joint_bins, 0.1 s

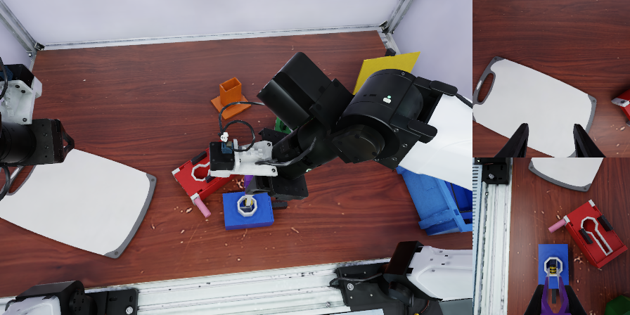R joints 47 78 71 -59 -20 -39, 170 -32 189, 0 51 -86, 100 0 0, 18. L joints 1 65 64 -61 2 1, 273 307 197, 47 -1 -88, 0 -100 1, 47. Camera 10 11 617, 44 -5 -90, -9 -100 0

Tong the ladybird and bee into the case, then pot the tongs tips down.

122 131 136 124 130 132 37 128 128 128 128 128 128 127
